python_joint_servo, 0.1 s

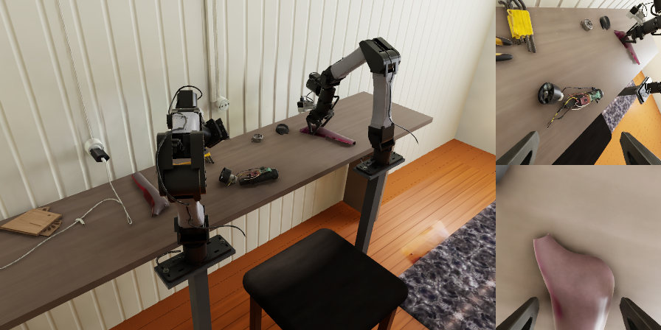R joints -2 99 58 -39 -3 -17, 324 -397 22, 15 6 -99, 27 -96 -1, 80. L joints -32 59 48 -34 27 -22, 214 183 198, 29 -71 -64, -45 -69 56, 80. Camera -690 751 803, 67 -51 -54, -61 -80 0
right.servo_j([-0.034, 1.734, 1.016, -0.689, -0.047, -0.303])
right.gripper.move(0.080)
left.servo_j([-0.557, 1.029, 0.842, -0.594, 0.478, -0.392])
left.gripper.move(0.080)

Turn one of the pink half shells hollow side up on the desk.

right.gripper.move(0.076)
left.servo_j([-0.557, 1.029, 0.842, -0.595, 0.478, -0.392])
